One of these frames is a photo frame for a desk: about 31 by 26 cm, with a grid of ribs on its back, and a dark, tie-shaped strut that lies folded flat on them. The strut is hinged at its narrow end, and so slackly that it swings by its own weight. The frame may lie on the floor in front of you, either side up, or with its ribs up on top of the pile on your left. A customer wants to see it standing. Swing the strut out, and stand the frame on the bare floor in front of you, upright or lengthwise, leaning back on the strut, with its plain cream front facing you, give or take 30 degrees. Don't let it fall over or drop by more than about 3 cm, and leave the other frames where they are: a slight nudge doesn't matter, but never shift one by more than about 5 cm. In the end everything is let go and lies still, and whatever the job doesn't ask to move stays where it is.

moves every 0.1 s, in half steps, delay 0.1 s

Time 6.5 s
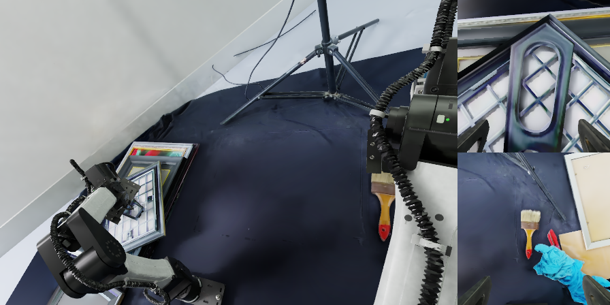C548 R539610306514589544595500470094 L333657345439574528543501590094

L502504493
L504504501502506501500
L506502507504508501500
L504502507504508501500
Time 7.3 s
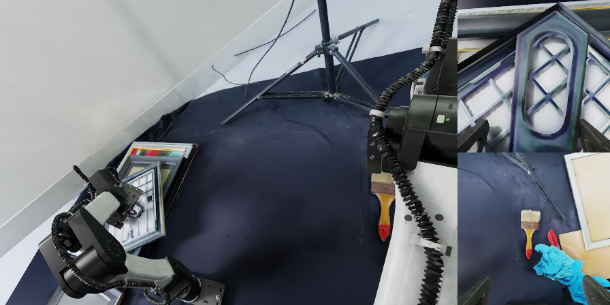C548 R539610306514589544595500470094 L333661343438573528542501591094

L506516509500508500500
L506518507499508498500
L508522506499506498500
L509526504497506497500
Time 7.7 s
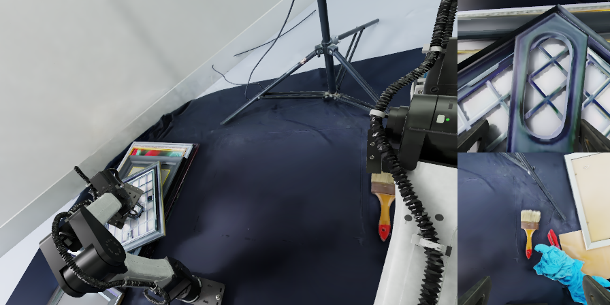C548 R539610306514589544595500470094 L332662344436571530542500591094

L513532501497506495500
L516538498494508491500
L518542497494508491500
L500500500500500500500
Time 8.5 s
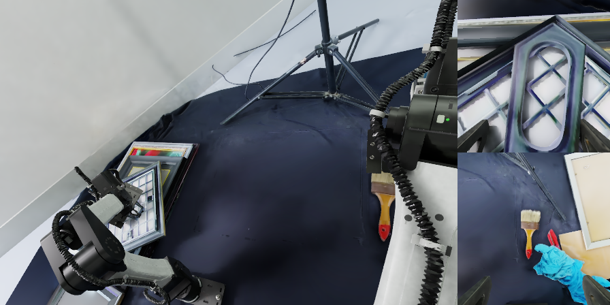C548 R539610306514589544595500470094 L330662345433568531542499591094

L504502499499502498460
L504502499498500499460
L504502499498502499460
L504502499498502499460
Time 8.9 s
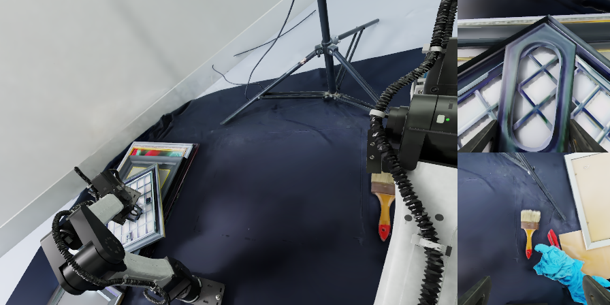C548 R539610306514589544595500470094 L330661345433568531541499591073

L504502499498502499460
L504502499
L504502499
L504502499
L504502499
L504502499
L504502499
L504502499
L504502499
hold
R494506502502504506476 L500474500502500501490
R488514503501506512476 L496444501505500505490
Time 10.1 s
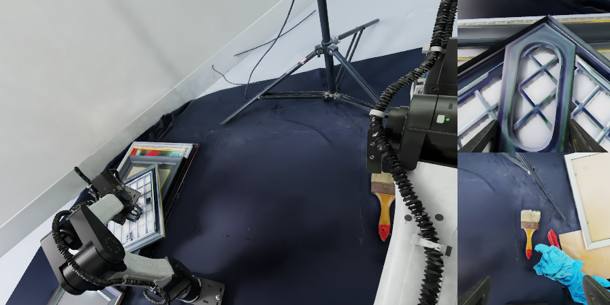C548 R539610306514589544595500470084 L330661345433568531541499591073

R481520505501510518486 L492416502509500510490
R477520506502512524500 L485390506514500515490
R471520509505512528500 L473364517522500521490
R473514509506508523500 L469372525524500523490
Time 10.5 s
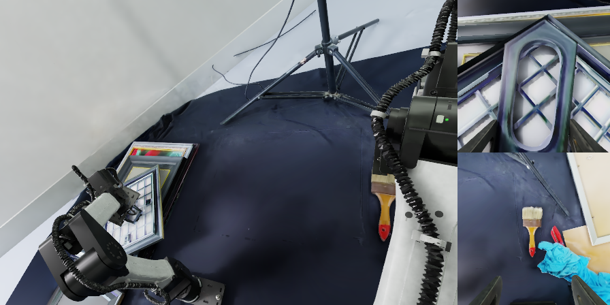C548 R538613306510590542593507465072 L332656343435571529542502591073

R473514509506508523500 L463368526527500526490
R471512509506508523500 L458366523528498528490
R468514510507510527500 L455352524531498531490
R473508507506508521500 L458364523532498529490
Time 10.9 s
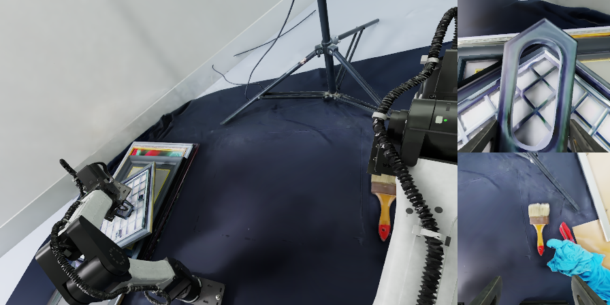C548 R535617307503591542590515460072 L329647344433567531542501591073

R477502506506506517500 L464382522530498527490
R475502507506506517500 L466376519530498527490
R470508506506508521500 L462358520533498531490
R472506505505506519500 L464362520533498531490
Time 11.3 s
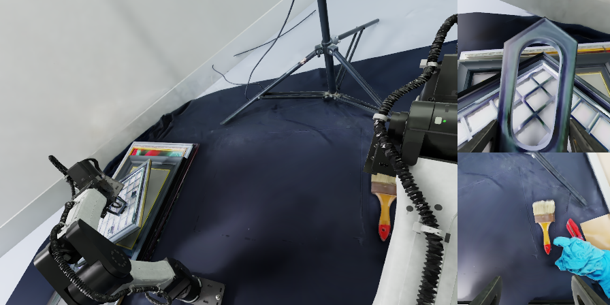C548 R534619307499591542587521456072 L327640345430563533542499591073

R468506504506506521500 L462348520536498534490
R472500505506504517500 L470368518533498531490
R468506504506506521500 L491360521529504525490
R464508503505508526500 L514350523528512522490
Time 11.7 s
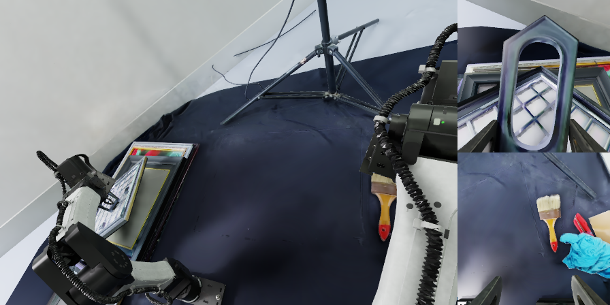C548 R532621307495591542584527453072 L325633346427559535542497591073

R462508504505510526500 L527348524528514520490
R459506502505510528500 L550364526529524515490
R459504502505512528500 L574392530527532509490
R461504500505512528500 L587412531524536504490
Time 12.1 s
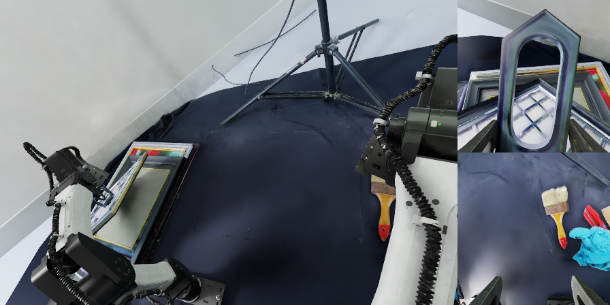C548 R528624308488590541578535447072 L331623347430558542548496587073

R459504500503512528500 L589414533526538504490
R459504500504512530500 L589410531530536505490
R459504500504512530500 L586408529530536505490
R458504498504512530500 L588408529532536504490
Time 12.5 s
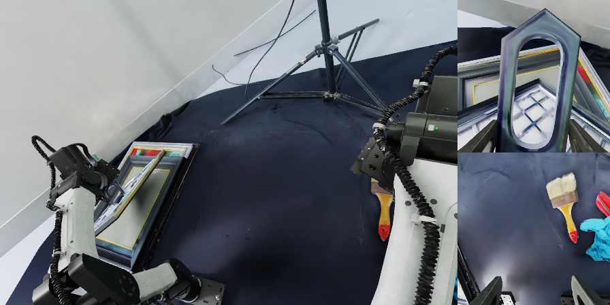C548 R525627308480589541569542441072 L347622348443564552563493578073

R458502498502512531500 L588408527533538502490
R458500498503512528500 L581408526535536501490
R456500499501512529500 L585408524535536499490
R456502497500512531500 L589410524535538499490
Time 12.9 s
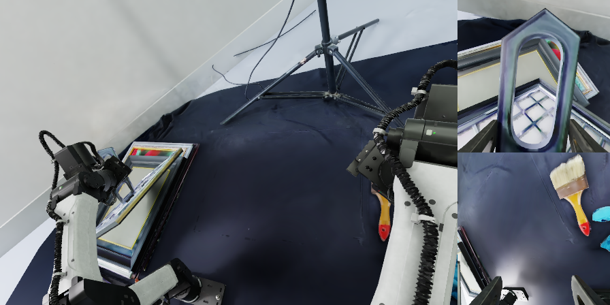C548 R521630308473587541559549435072 L362621347459567561575488565073

R458498496499512529500 L583412526534536497490
R459500494500512531500 L585414525534536495490
R457500495498514532500 L588420523533538491490
R459500494499512529500 L582422522533534491490
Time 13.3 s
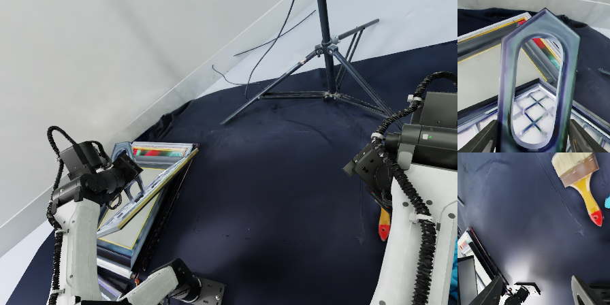C548 R518632307467585540550552431071 L373620347472570566583484553073

R457498495498512532500 L586430519528536489490
R457498493498514532500 L590438520525538485490
R459496492497512530500 L584444520523534486490
R457498493497512530500 L587454517518536483490
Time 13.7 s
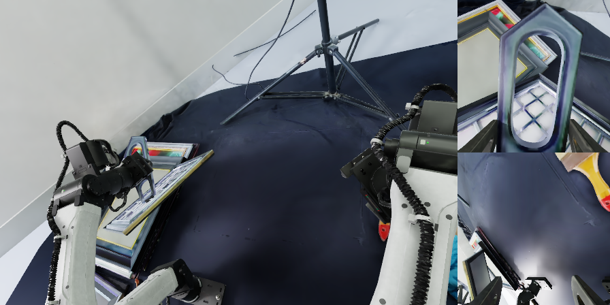C548 R514634307460583540538554425071 L386621345488573567590479539073

R457496493496512532500 L589456516518536483490
R459496492495510530500 L577452519520530482490
R459496492496512532500 L582458520518532481490
R456496491494512533500 L586466521513532478490
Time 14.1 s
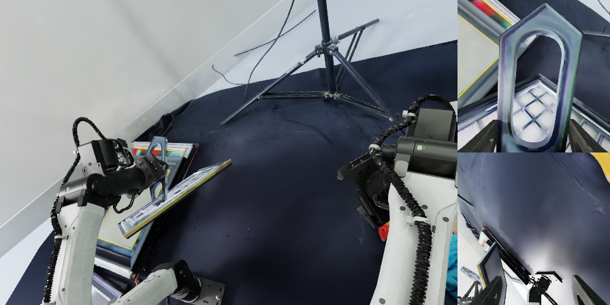C548 R511635306454580540528555421071 L396624343503578563593475527073

R460496490495510530500 L578466523513528480490
R458494490493510531500 L584472522510530477490
R458494488492512533500 L588474521510530475490
R460492488493510531500 L582472520512526474490
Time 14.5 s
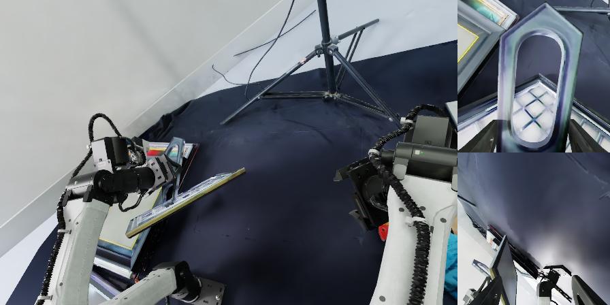C548 R507637306448576539516553417071 L406627341516582555595471515073

R460492488492512531500 L589476518509528471490
R458492488492512533500 L595482517505530470490
R462492487493510531500 L589484516505528470490
R460492488492510531500 L595488515502530468490
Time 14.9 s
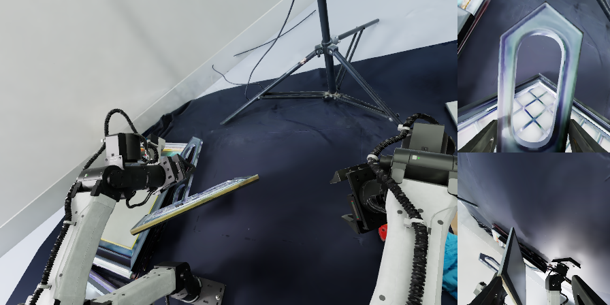C548 R504638304443572538505550414071 L417630340529584546594465504073

R460490488490512534500 L600486511502530467490
R462490487492510531500 L596486512504528468490
R461490485490510532500 L602488511501530465490
R461488485488512534500 L606490512503530462490
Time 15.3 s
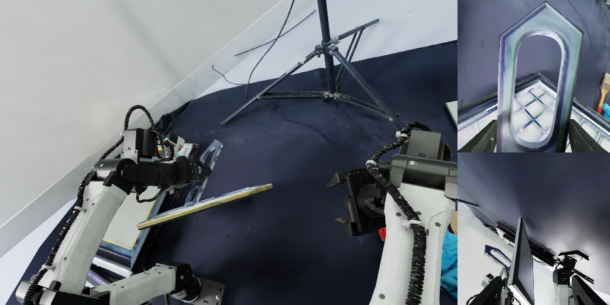C548 R501639304438568539496546411071 L427633338540585535591459495073

R463488485490510532500 L601490515503528464490
R461488485490510532500 L608494511501530463490
R463488485490510532500 L606492510500530461490
R463488485490510532500 L605492506500528461490
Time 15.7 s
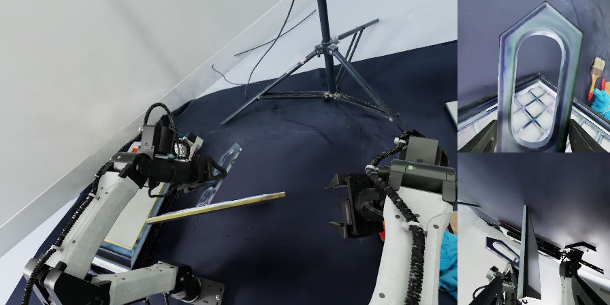C548 R498640303434564538486540409071 L438638336550584522587452487073

R468486488492506527500 L583484508503520464490
R470484489494506524500 L574482506504518466490
R472484489493504522500 L567482505502516468490
R472486487493504522500 L568486501500516469490
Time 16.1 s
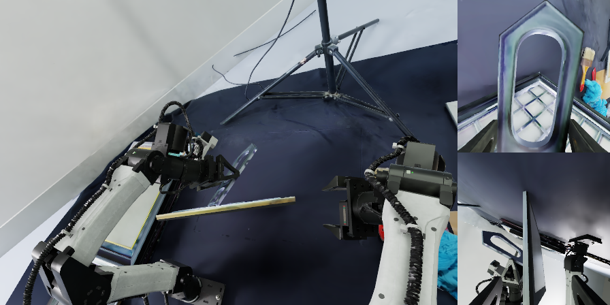C548 R497640303431561538480535408071 L445640335556581515582446482073

R474486486493504520500 L566486499501516471490
R474486486495504520500 L560484501501514473490
R476484488494502518500 L556482502501512473490
R476484488496502517500 L552482503501512473490
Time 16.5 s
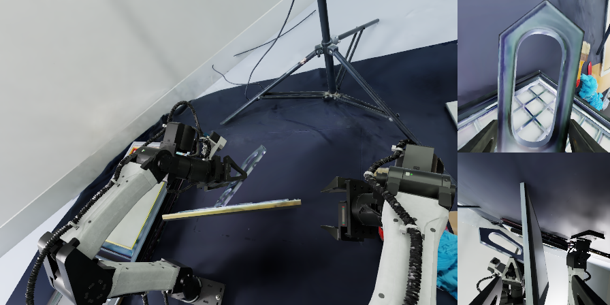C548 R496641302429559538477532408071 L449641334560580509580443479073

R476484488496502517500 L552482503501510473490
R476486488496502517500 L552482501501512473490
R476486488496502517500 L548480500502510475490
R478484487498500515500 L542478502502508477490
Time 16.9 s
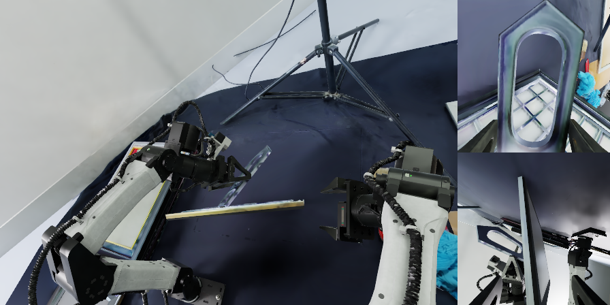C548 R495641302428559538475530408071 L452642334561579507578441478073

R479484489498500515500 L538478503504506476490
R479484489500500515500 L536476505504506476490
R479484489499500513500 L536476505504506476490
R483486490499500511500 L536476505505506478490
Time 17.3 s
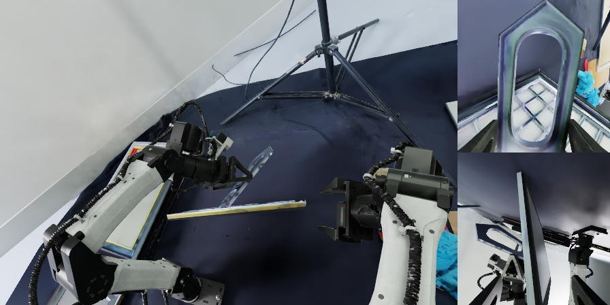C548 R494640302427556539474530408071 L452642334562578506577440477073

R490490492498500509500 L532476504503506479490
R494496493496500507500 L526480504502504483490
R496498493495500503500 L520482505502502485490
R498502492 L512488505502502491490
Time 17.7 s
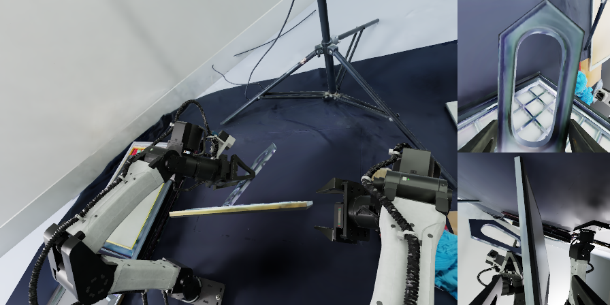C548 R493638301425554539473530408071 L455640334568574506572435476073

R498502494 L507492502
L502496501
hold
hold
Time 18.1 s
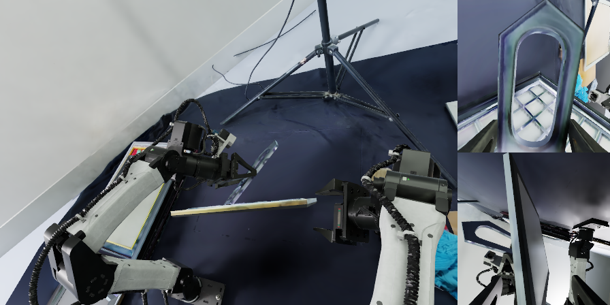C548 R492638301425554538473528408071 L456640334569572505571434475073

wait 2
R501510512505494497500
R502516522509488496500
R500528539516478492500
R502536557526472489500
